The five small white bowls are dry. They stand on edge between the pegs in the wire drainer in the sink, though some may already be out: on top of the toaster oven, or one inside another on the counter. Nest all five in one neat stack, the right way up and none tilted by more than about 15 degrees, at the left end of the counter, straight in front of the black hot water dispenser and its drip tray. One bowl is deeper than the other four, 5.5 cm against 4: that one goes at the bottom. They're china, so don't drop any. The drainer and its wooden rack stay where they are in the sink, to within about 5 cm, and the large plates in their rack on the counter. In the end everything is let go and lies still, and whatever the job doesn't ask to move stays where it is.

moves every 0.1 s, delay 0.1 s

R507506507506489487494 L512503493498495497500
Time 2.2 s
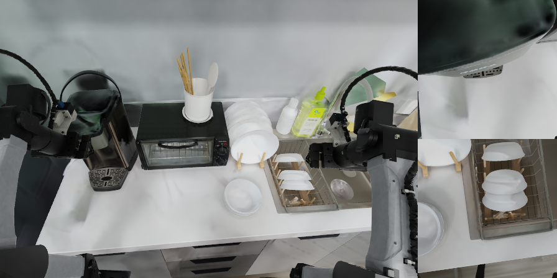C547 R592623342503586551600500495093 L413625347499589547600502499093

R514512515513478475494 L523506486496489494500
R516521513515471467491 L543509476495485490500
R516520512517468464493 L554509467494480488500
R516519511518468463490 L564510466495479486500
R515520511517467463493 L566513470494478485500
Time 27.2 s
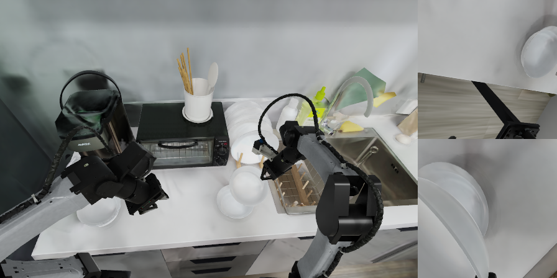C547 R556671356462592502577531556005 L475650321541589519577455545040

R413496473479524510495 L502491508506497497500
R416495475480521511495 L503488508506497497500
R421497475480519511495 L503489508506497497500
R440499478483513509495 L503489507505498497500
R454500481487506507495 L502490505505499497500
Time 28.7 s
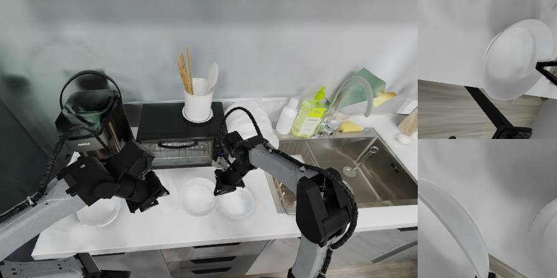C547 R516674342452587484583550525005 L475647323542587525574451545040

R500498498
R501499498
hold
hold
hold
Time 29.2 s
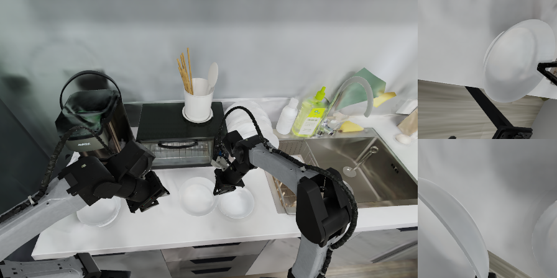C547 R516674341452586484583551525005 L475648323542587525575451545040

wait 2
L508507506504499498500
L516514513508499496500
L520526514509499496500
L520532514509498497500
L521533514509498497500
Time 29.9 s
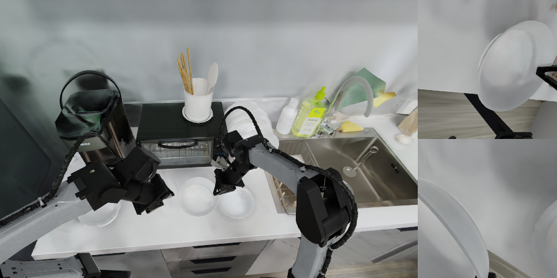C547 R516674341452586484583551525005 L479653325544586528574448543040

L521533514508499498500
L517530512506499499500
L513526510504499499500
L511522509503499499500
L511521509
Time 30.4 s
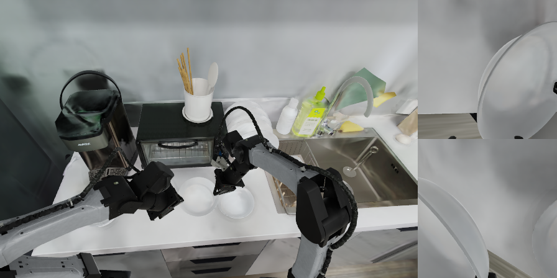C547 R516674341452586484583551525005 L485666327543584532574447540040

L510522508
L509522508
L504517504501500501500
L500512501500500502500
L498508499500500502460
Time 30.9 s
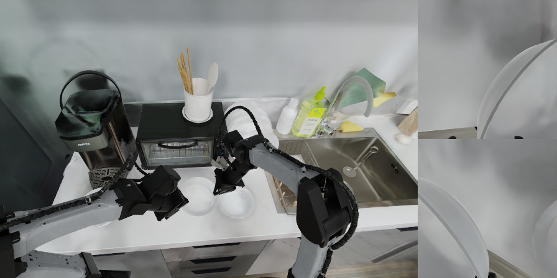C547 R516673341452586484582551525005 L488672330543584532574447540040

L497507499500500501460
L497507499500500501482
L500504500
L500504500
L500504500
